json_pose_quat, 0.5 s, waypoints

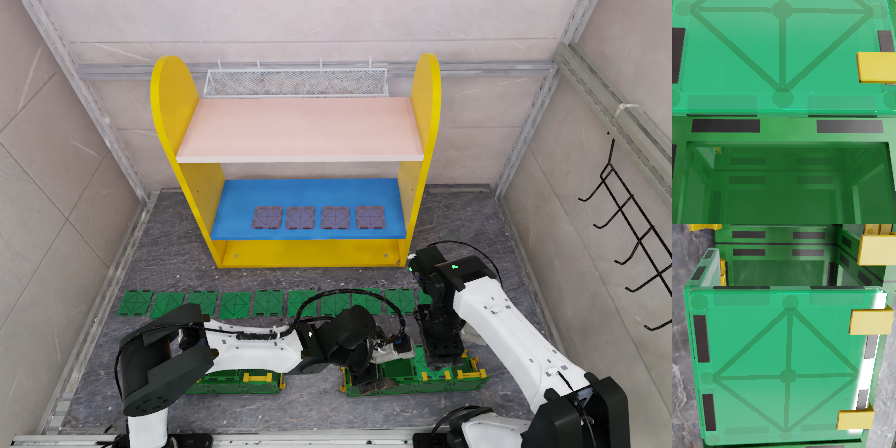R 165 -241 144, -8 1 -100, -99 -6 8, 76. L 156 -164 79, 3 -75 -67, -100 -4 0, 81. Camera -123 -52 888, 64 0 -77, -1 -100 -1
{"right": {"position": [0.165, -0.241, 0.144], "rotation": [0.024, 0.728, -0.684, -0.035], "gripper": 0.076}, "left": {"position": [0.156, -0.164, 0.079], "rotation": [0.283, 0.658, -0.632, 0.295], "gripper": 0.081}}

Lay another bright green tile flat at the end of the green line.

{"right": {"position": [0.166, -0.244, 0.143], "rotation": [0.032, 0.726, -0.687, -0.027]}, "left": {"rotation": [0.283, 0.659, -0.632, 0.295], "gripper": 0.068}}
